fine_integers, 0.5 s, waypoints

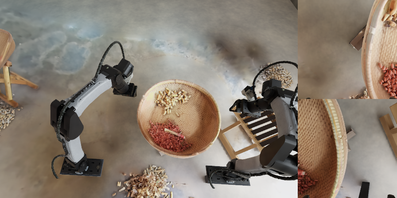R 292 -418 460, 21 27 -94, -7 -96 -29, 74. L 363 160 463, 21 -20 -96, -19 -97 16, 75. Camera -98 31 1202, 51 2 -86, 5 -100 1
29234,-41836,46044,-28411,1465,-2934,7445,36345,15957,46294,29279,-2615,3408,7476

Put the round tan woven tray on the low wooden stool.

done
